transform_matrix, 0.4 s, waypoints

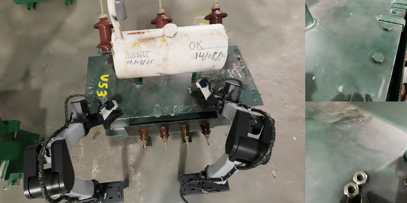R 409 -255 3, 62 60 -51, 65 -76 -9, 15. L 342 120 18, 35 -82 -46, -91 -41 3, 15. Camera 58 -22 803, 38 -2 -92, -10 -100 -1
right matrix: 0.435 0.650 0.623 0.409 0.275 -0.755 0.595 -0.255 0.857 -0.088 -0.507 0.003; gripper: 0.015
left matrix: 0.214 -0.913 0.347 0.342 -0.410 -0.407 -0.816 0.120 0.886 0.033 -0.462 0.018; gripper: 0.015

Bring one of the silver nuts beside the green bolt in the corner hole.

right matrix: 0.435 0.650 0.623 0.409 0.274 -0.755 0.596 -0.255 0.858 -0.088 -0.506 0.003; gripper: 0.030
left matrix: 0.253 -0.896 0.365 0.340 -0.413 -0.441 -0.797 0.129 0.875 0.051 -0.482 0.014; gripper: 0.030
